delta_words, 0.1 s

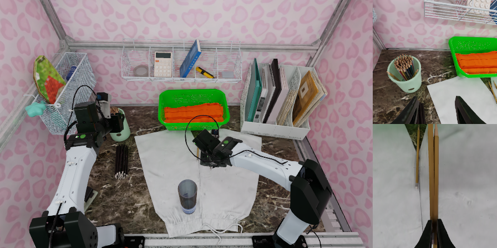R 99 759 436, -3 89 45, 100 7 -7, 9. L -281 594 534, 13 50 86, 99 -11 -8, 49. Camera 876, -1 77 64, 100 1 0

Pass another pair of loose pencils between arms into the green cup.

R left 19 up 41 away 10 tipaway 11 ccw 16 tipleft 2 close 9 L right 70 up 16 near 21 tipnear 8 cw 12 tipright 14 open 1
